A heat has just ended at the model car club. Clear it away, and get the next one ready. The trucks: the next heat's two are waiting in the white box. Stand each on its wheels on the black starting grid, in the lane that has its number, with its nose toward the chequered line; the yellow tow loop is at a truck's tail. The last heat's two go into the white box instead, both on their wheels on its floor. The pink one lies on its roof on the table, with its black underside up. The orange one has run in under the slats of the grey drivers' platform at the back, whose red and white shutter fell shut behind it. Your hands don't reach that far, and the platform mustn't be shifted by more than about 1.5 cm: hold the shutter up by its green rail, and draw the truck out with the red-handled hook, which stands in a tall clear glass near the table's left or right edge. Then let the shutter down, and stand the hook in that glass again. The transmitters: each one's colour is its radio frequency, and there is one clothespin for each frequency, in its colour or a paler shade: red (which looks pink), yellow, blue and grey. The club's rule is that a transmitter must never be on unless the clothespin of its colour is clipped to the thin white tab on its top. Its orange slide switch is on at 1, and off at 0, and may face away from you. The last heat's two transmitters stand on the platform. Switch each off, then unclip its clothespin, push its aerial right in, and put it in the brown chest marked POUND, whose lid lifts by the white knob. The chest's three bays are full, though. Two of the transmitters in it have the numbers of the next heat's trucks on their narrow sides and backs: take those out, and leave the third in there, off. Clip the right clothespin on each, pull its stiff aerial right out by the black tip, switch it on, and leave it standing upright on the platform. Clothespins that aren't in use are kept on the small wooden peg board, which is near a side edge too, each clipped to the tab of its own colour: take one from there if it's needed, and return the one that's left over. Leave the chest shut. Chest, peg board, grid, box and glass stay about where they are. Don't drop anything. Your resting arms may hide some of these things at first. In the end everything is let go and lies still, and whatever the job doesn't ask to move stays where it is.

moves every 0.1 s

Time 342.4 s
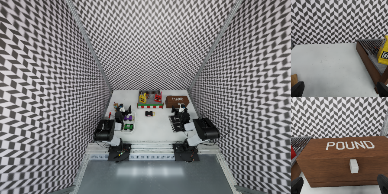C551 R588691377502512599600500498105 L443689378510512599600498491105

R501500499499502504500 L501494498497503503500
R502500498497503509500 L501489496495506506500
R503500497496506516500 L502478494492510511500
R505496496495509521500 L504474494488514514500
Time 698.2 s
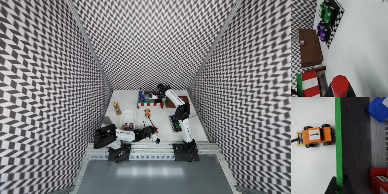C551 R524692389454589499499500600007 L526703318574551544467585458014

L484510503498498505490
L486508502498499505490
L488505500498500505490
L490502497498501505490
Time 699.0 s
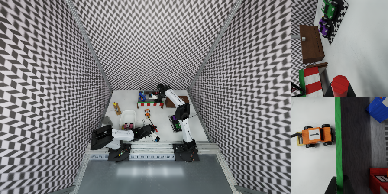C551 R524692389454589499499500600007 L524700320572551546468584457014

L492498497499501505490
L491499497499501505490
L491502496499502505490
L491502496499502505490
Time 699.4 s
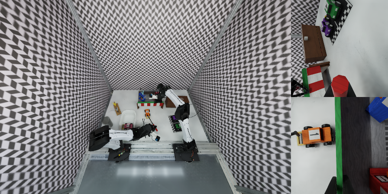C551 R524692389454589499499500600007 L524697321572551546468584457014

L492501496499502505490
L493500496499502504490
L494502496499502503490
L493505496499502504490
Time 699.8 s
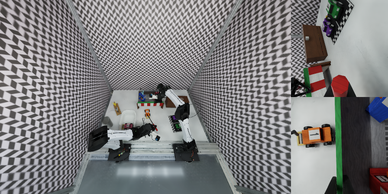C551 R524692389454589499499500600007 L524695321572552546467584457014

L493507495499502504490
L493507495499501504490
L494506495499501504490
L495505496499501503490
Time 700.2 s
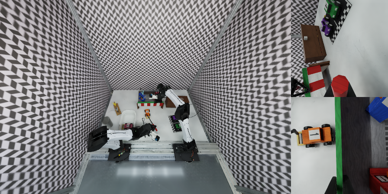C551 R524692389454589499499500600007 L523696321571553546466583456014

L496505497
L497504498
L498503498
L498503499
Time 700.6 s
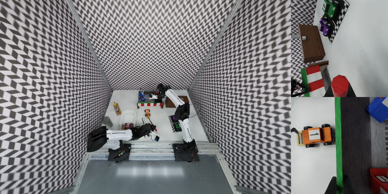C551 R524692389454589499499500600007 L523696320571554545465583456014

L498503499
L499503499
L499503499
L498503500
L499502500
hold
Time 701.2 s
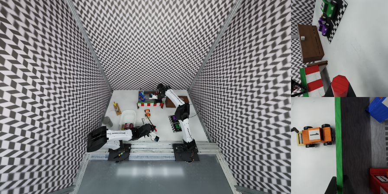C551 R524692389454589499499500600007 L522697320571555545464582456014

hold
hold
L500489501
L500479501
L498465501
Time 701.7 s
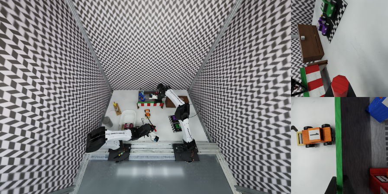C551 R524692389454589499499500600007 L521695320570555545464582456014

L498453502500498498490
L497458502
L485467504498494498490
L473476506496489497490
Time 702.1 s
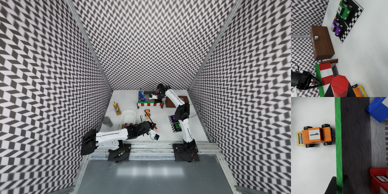C551 R524692389454589499499500600007 L520681320573551546469584457014

L468478507495487496490
L465476511494484493490
L462479512494483493490
L464483512494483494490
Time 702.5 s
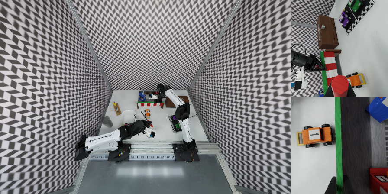C551 R524692389454589499499500600007 L510673322571546553482585451014

R500503500 L463483511494483493490
R500506500 L461483512493482493490
R500508500 L463483512494483493490
R500507500 L463480512494482492490
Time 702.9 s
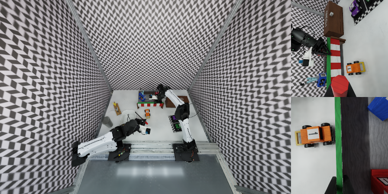C551 R524694389455589499499501600007 L499668325566543562497584445014

R500505500 L462476511494482491490
R499504500 L465475511495483491490
R500503500 L463475511495483491490
R500503500 L461476510494483491490
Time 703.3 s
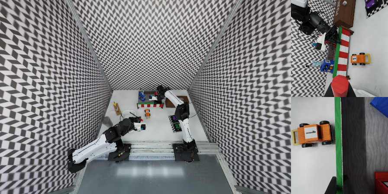C551 R524698389455589498499502600007 L488661328559539570514581443014

R500501500 L464477509495484491490
R499500500 L464476508495485490490
R500500500 L464478507494485489490
R500499500 L467480506494487490490
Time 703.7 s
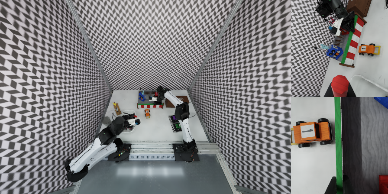C551 R524702389455589498499502600007 L475655332548537580532577445014

R500499501 L467478504495487488490
R499498500 L467479503495488488490
R499498500 L471481502495490489490
R499499500 L471480502496490488490
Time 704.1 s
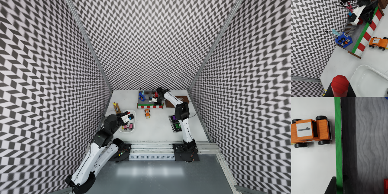C551 R524705389455589498499502600007 L462650335536535586549572450014

R500499501 L472480501496491487490
R500497501 L478483500496493488490
R500499500 L477482501496493488490
R499501500 L479483503496494487490
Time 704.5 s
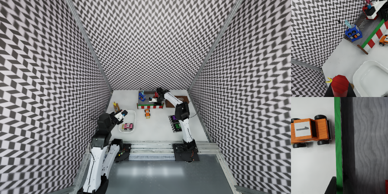C551 R524706389455589498499502600007 L450645337525534591563565458014

R499502500 L480486504496494488490
R500501501 L480486505496494488490
L480485504496495487490
L482484504497495488490
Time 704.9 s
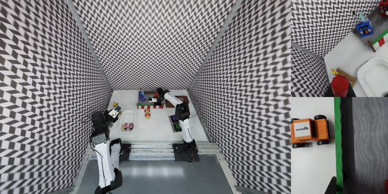C551 R524706389455589499500501600007 L439641339514536592575557466014

L477484506497493488490
L478485506497493487490
L479485505497493488490
L475485506497490487490
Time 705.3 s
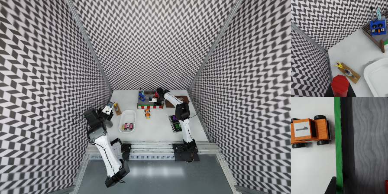C551 R524706389454589499500501600007 L429638341507537593584548475014

L474485507497490487490
L476486506498490488490
L475488506498490488490
L480491505498491489490
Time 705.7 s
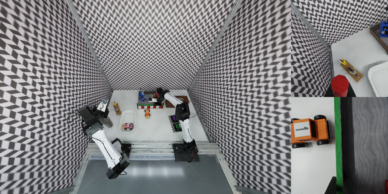C551 R524706389454589499500501600007 L420635344500539592590539483014

L484490504498493491490
L488495503499494493490
L489500502499495493490
L493501501499496495490
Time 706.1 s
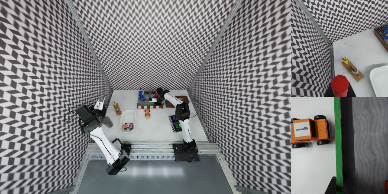C551 R524706389454589499500501600007 L416634344496541591593534489014

L495505501499497496490
L497507502500499497490
L497510501500499497490
L497509501
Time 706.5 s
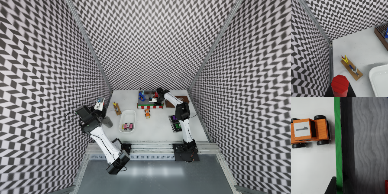C551 R524706389454589499500501600007 L415637344496542591594532489014

L498507502
L498506502
L498503502
L499499502
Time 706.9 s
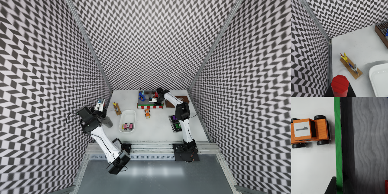C551 R524706389454589499500501600007 L414640345496543590595530490014

L500496502
L500497502
L501498502
L501498502
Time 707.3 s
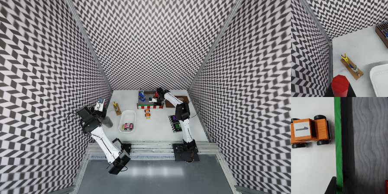C551 R524706389454589499500501600007 L414640345496542591595531490014

L500498502
L500499501
hold
hold
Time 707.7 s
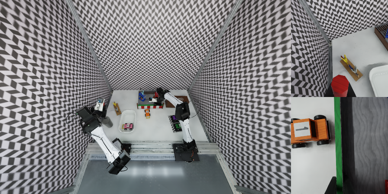C551 R524706389454589499500501600007 L414639345497541591595530490014

hold
hold
R499501500500499500540 L500504500
R499501500500499500540 L500508500499500500490
R500500499500498500528 L500516500
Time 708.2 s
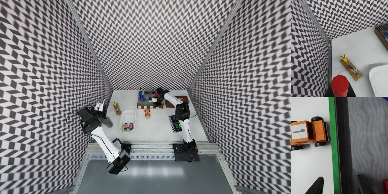C551 R524706389454589501503501600045 L414641345497542591595529490014

R501501497500496500500 L500519500498500501490
R501486496500496500500 L499523500
R501471496500496500500 L498523500499501503490
R500470497500496500500 L497516500499501503490
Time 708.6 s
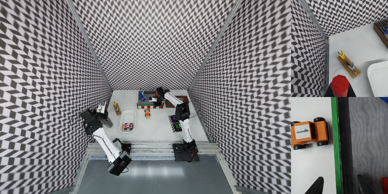C551 R524702389454589500502501600046 L414649345498544590596527489014

R504465496501499501500 L498519501500501504490
R511468489499502500500 L498522501501501504490
R522469482499508501500 L498531501500501503490
R531462479501515502500 L498530501501501504490
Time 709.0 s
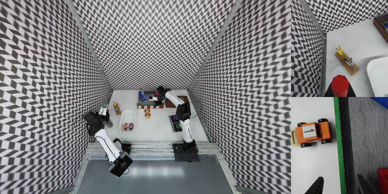C551 R527699386455589499506505600046 L414658345498545589596527489014

R527461484504514503500 L497518501502501505490
R525456491508516504507 L497516501502501505490
R526462493509517504507 L496515502502501505490
R526473491506516503500 L497514501502501504490
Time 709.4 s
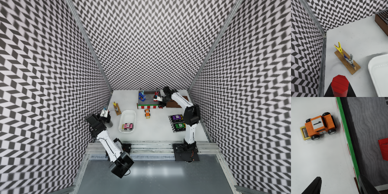C551 R536691380453588507523504597052 L414665344497544590595528489014

R528470491506517503500 L497514501501501503490
R531467493508519503500 L497512500501501504490
R528470492507517502500 L498509501501502504490
R530468490507518502507 L498510500501502503490
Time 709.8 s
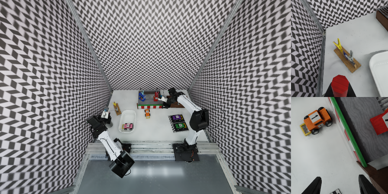C551 R546686376454587517540504591053 L413670344497544590595529489014

R531468490507519503507 L497509500501502503490
R528474489506517502500 L498509500501501503490
R530472489506518502500 L498510500500502503490
R528472491506517502500 L499510500500502503490
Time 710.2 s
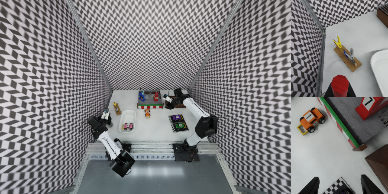C551 R555681371456586527557503582058 L412673344497543590595529490014

R528475489506516501500 L498509500500502503490
R520479493505512501500 L499507500
R517481494505510500506 L499504500
R515484495505509500506
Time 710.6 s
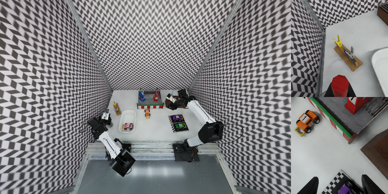C551 R561677369458584534567503574062 L412674344496543590595530489014

R516485493504508500500
R515483494505508500500 L501503501
R513483496505506499500 L501503500
R511486495504505499500 L501502500
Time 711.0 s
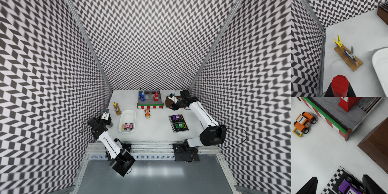C551 R565675367460584538572503569063 L412674344497543590594531489014

R511487494504505499500
R511488493504505499500
R511487493504505499500
R508487495504503499500
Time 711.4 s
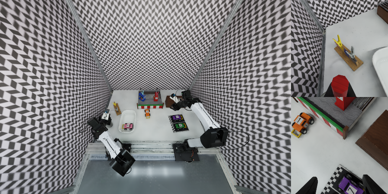C551 R567674366462583540575503566063 L412675344497543590594532488014

R506489496503502499500
R504491497503501498500
R504491497503501498500
R503491497504500498500
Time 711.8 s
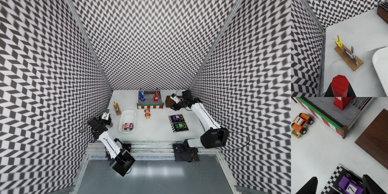C551 R568673366462583540576503565063 L412675344497543590594532488014

R503491497504500498500
R503492498503500499500
R502495498
hold
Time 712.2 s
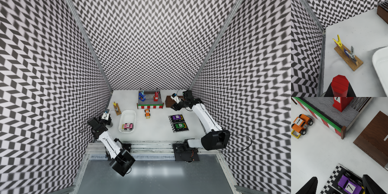C551 R568671365463583542576501564063 L412675344497543590594532488014

hold
hold
hold
L500500500500500500540
L499500500500499500540
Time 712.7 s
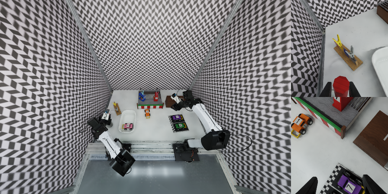C551 R568671365463583542576501564063 L412675344497543590594531488038

L499500500500499500536
L499500500501500500508
hold
hold
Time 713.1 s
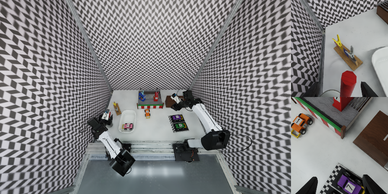C551 R568671365463583542576501565063 L412675344497543590594531488059

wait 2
L500496493
L500492485
L502490479
L506487477
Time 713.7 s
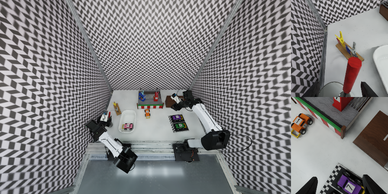C551 R568671365463583542576501565063 L410674339494543590595530492059

L509484479499504501500
L510484479499504501500
L513488480498504499500
L515490479498504498500
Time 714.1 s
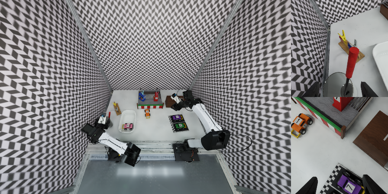C551 R568671365463583542576501565063 L409670332492544590594532493059

L522493483497504498500
L527497487495504497500
L539505492492502496500
L546509496488500494500
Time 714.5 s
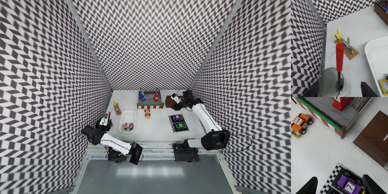C551 R568671365463583542576501565063 L417669329495547588594532488059

L544514496486496494500
L536521494483490491500
L526528493480483489500
L521527493480479492500
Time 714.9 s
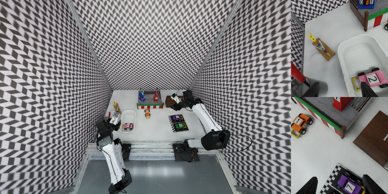C551 R568671365463583542576501565063 L438673330510558581593524471059

L514524495481473495500
L506521499483468498500
L502519504484466499500
L503513509487467501500
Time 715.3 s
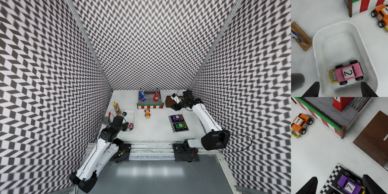C551 R568671365463583542576501565063 L451683329507576564595514473059

L497500509495473500500
L504496513498478499500
L512497516497483499500
L524499520495486499500
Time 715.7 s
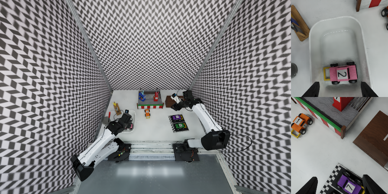C551 R568671365463583542576501565063 L456686332498583556599511488059

L520500517496490500500
L520498521498490498500
L522495525499491497500
L530495531498492497500
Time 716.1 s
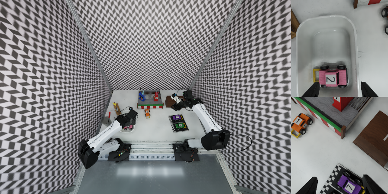C551 R568671365463583542576501565063 L464689338494587548599510495059

L525496525498494497500
L526499523497495497500
L527497524497496497500
L532499530495496497500
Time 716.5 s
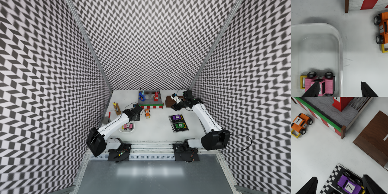C551 R568671365463583542576501565063 L473692346494591542600507498059

L524500523496496498500
L523501522496496498500
L525501522495496498500
L530503527493495499500
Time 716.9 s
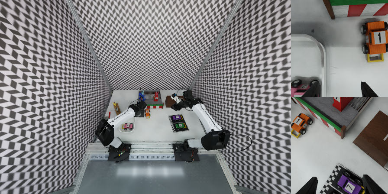C551 R568671365463583542576501565063 L483693354498593537600503500059

L521503519494496500500
L519504517493496501500
L520504517492496501500
L525505522491496501500
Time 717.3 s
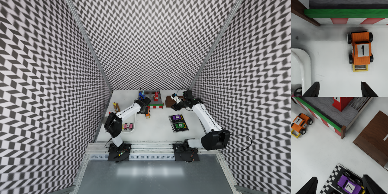C551 R568671365463583542576501565063 L493695362500595531600499502059

L518506516492496502500
L511506510492496503505
L507504507492496503505
L507503508493497503500
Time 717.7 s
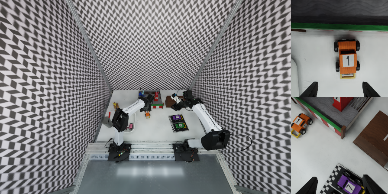C551 R568671365463583542576501565063 L500697368502597526600497504064

L505504506493497503500
L502504503494497504500
L500504502494498504500
L499504501495498505500
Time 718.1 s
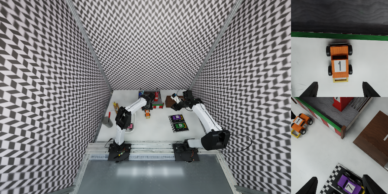C551 R568671365463583542576501565063 L504698371503597522600495506064

L499504501495498505500
L498504501495498505500
L499504501496498504500
L496503499496498505500
